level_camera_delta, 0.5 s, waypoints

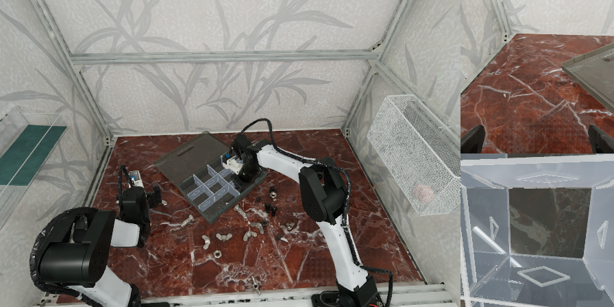R 31 790 532, -26 96 9, 71 13 69, 13. L -330 735 489, -32 35 88, 95 7 31, 93. Camera 816, 0 74 67, 100 0 0

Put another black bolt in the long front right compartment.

R499503498500500500515 L500500500
